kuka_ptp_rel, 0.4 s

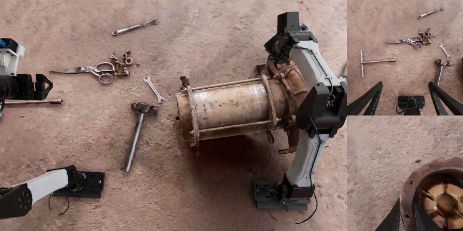R joints 4 136 114 -46 12 49, 553 -375 48, 39 -18 -90, -71 -69 -16, 26. L joints 13 78 97 -84 6 12, 275 427 296, 42 0 -91, -1 -100 0, 95. Camera 56 -3 882, 24 4 -97, 5 -100 -3

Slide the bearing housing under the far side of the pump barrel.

R: PTP_REL {A1 2.39, A2 1.25, A3 2.43, A4 -1.97, A5 0.45, A6 1.50}
R: GRIP(0.0)
